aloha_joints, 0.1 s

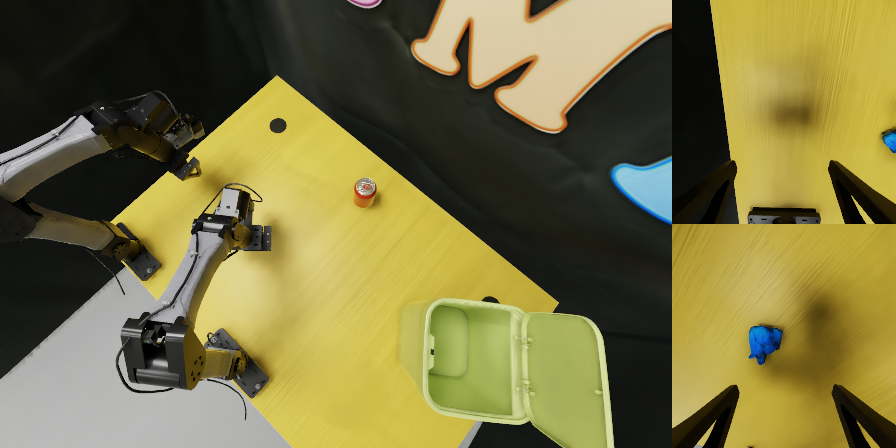R joints 36 100 71 -56 0 -8, 267 -33 72, 6 6 -100, 68 -73 0, 91. L joints 2 88 72 -65 1 0, 301 244 135, 15 0 -99, 4 -100 0, 91. Camera 313 -319 898, 18 17 -97, 67 -74 0
[0.039, 1.538, 1.262, -1.135, 0.014, -0.005, 0.99, 0.622, 1.752, 1.246, -0.969, -0.001, -0.133, 0.99]

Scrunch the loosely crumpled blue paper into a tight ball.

[0.042, 1.542, 1.284, -1.138, 0.016, -0.010, 1.00, 0.631, 1.754, 1.267, -0.857, 0.005, -0.121, 1.00]
